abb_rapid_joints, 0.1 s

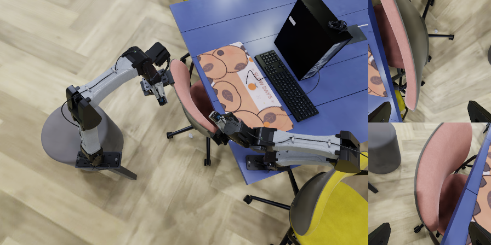R joints 74 56 30 -18 24 8, 144 -145 125, 57 53 -63, 76 -62 17, 91. L joints -44 111 110 -76 6 115, 288 96 183, 10 -24 -97, -33 91 -26, 91. Camera -182 -13 978, 36 1 -93, 2 -100 0
T_ROB_R: MoveAbsJ [74.2,56.2,30.2,-17.7,23.9,8.4], vmax, fine, tool0;
T_ROB_R: g_MoveTo 91.2;
T_ROB_L: MoveAbsJ [-44.3,111.2,110.5,-75.5,6.1,115.4], vmax, fine, tool0;
T_ROB_L: g_MoveTo 91.3;

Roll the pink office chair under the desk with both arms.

T_ROB_R: g_MoveTo 92.0;
T_ROB_L: MoveAbsJ [-44.3,111.4,110.3,-75.7,5.8,115.0], vmax, fine, tool0;
T_ROB_L: g_MoveTo 92.2;
